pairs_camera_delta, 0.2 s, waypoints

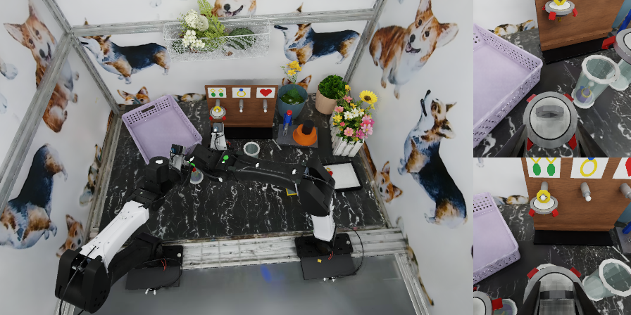R -58 -45 924, 0 -49 87, 100 -2 -1, 30. L -187 22 946, 32 -43 84, 94 28 -21, 47. Camera 977, -2 -52 -85

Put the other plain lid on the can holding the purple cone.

R: position x=-9 y=-10 z=+29 rotation rx=-0.6 ry=-1.6 rz=-0.7 grip=-12 | L: position x=-5 y=-1 z=-19 rotation rx=+0.5 ry=-0.2 rz=+0.0 grip=+1
